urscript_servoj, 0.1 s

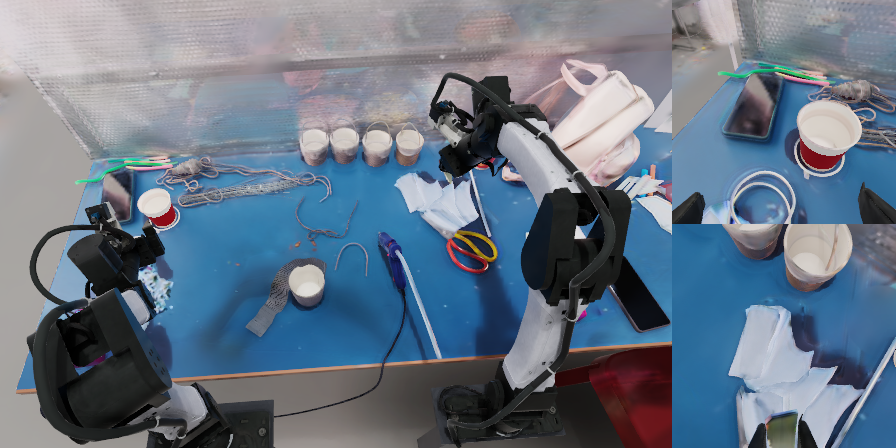R joints -1 113 99 -50 -12 -29, 481 -233 144, 43 21 -88, 51 -86 5, 16. L joints 31 87 30 35 14 5, 371 444 120, 89 28 -36, 30 -95 0, 88. Camera -95 36 828, 54 -2 -84, -7 -100 -1
servoj([-0.0191, 1.9785, 1.7282, -0.8752, -0.2035, -0.5136]) # right
rq_move(211) # right
servoj([0.5483, 1.5270, 0.5221, 0.6178, 0.2358, 0.0868]) # left
rq_move(10) # left

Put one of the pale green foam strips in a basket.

servoj([0.0705, 1.9122, 1.5748, -0.6550, -0.1426, -0.2123]) # right
rq_move(215) # right
servoj([0.6411, 1.4129, 0.5357, 0.4734, 0.3551, 0.1383]) # left
rq_move(12) # left
